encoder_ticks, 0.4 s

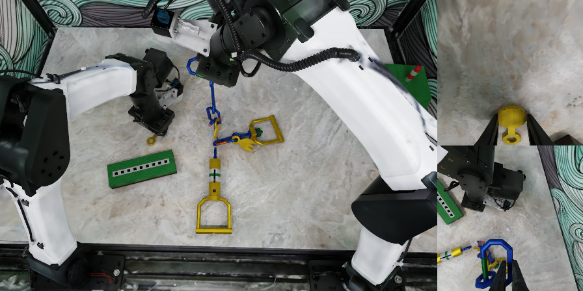R joints 42 112 129 -72 0 -36, 354 18 301, 42 39 -82, 90 -27 33, 6. L joints -20 121 85 -54 0 11, 364 169 15, 0 -1 -100, -53 -85 0, 31. Camera -2 -18 698, 42 3 -91, 2 -100 -2
2531,3325,3520,1227,2048,1634,6,1815,3423,3014,1432,2045,2173,31

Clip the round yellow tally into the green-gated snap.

2531,3325,3520,1227,2048,1634,0,1827,3394,3063,1347,2097,2112,0
